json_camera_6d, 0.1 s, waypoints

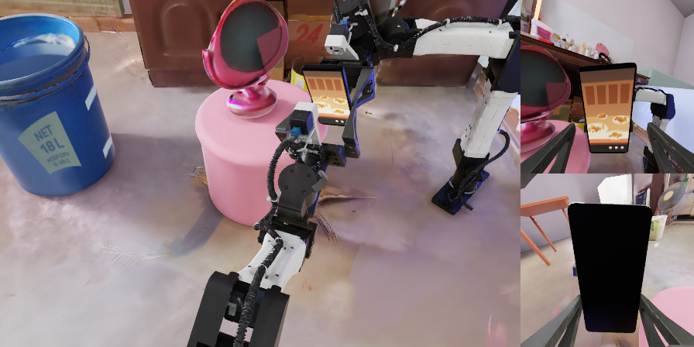R 139 -135 791, -40 75 -52, -88 -16 45, 74. L 118 -110 749, 30 -91 27, 89 16 -44, 93. Camera 865, 0 -68 -73
{"right": {"position": [0.139, -0.135, 0.791], "rotation": [-0.257, -0.638, -0.726, -0.878, -0.160, 0.451], "gripper": 0.074}, "left": {"position": [0.118, -0.110, 0.749], "rotation": [-0.355, -0.372, -0.858, 0.886, 0.158, -0.435], "gripper": 0.093}}

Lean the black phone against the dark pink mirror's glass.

{"right": {"position": [0.139, -0.133, 0.793], "rotation": [-0.268, -0.636, -0.724, -0.871, -0.162, 0.465], "gripper": 0.034}, "left": {"position": [0.118, -0.111, 0.748], "rotation": [-0.360, -0.377, -0.853, 0.885, 0.150, -0.440], "gripper": 0.094}}
